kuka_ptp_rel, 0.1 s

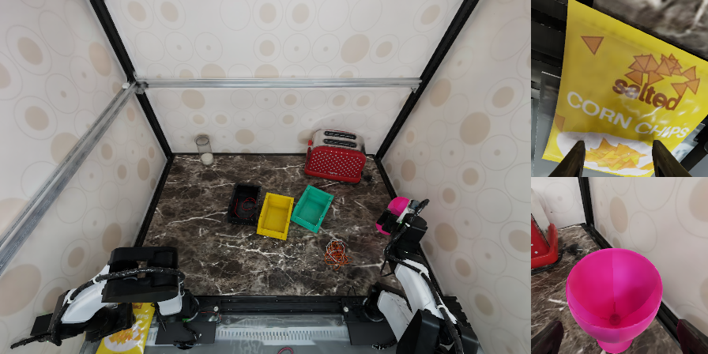R joints -22 50 17 10 11 3, 276 -447 152, 78 -50 -37, -53 -85 3, 94. L joints 102 78 41 -53 2 83, -43 498 44, 2 1 -100, 34 -94 0, 58. Camera -129 61 866, 64 -1 -77, 0 -100 1

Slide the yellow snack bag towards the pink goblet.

R: PTP_REL {A1 -0.29, A2 4.60, A3 0.65, A4 3.79, A5 -0.24, A6 -0.08}
L: PTP_REL {A1 -0.04, A2 -0.06, A3 -0.15, A4 0.11, A5 0.01, A6 -0.03}
L: GRIP(57.3)
